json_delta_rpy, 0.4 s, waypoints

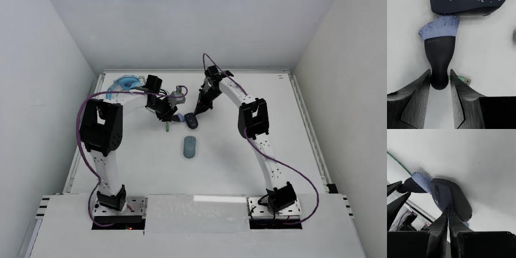R 439 7 40, -10 62 -78, -17 -78 -60, 0. L 408 129 48, 19 -55 -81, -94 -34 2, 25. Camera -110 13 856, 49 0 -87, 0 -100 0

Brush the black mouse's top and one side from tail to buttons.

{"right": {"position": {"x": -7.8, "y": -7.2, "z": -28.2}, "rotation": {"roll": -4.7, "pitch": 1.6, "yaw": 0.3}}, "left": {"position": {"x": 29.9, "y": -0.9, "z": 6.7}, "rotation": {"roll": -1.4, "pitch": -2.2, "yaw": -3.0}, "grip": 0.00}}
